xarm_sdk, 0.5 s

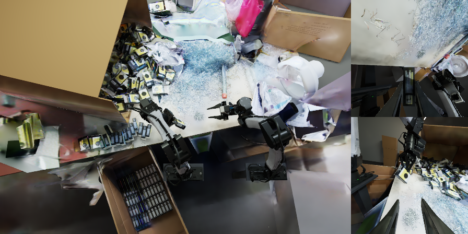R 312 92 138, -11 99 -3, 98 11 17, 39. L 272 286 127, 11 -57 -81, 69 -55 48, 22. Camera -53 281 1437, 26 0 -97, -1 -100 0
right.set_servo_cartesian([312.3, 91.8, 138.3, 99.5, -80.4, 177.0])
right.set_gripper_position(363)
left.set_servo_cartesian([272.3, 285.8, 127.4, 149.3, 19.4, 40.3])
left.set_gripper_position(203)

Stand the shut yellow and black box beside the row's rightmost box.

right.set_servo_cartesian([312.4, 91.6, 138.1, 99.5, -80.4, 177.0])
right.set_gripper_position(370)
left.set_servo_cartesian([253.2, 329.3, 117.3, 156.8, -2.2, 24.7])
left.set_gripper_position(183)
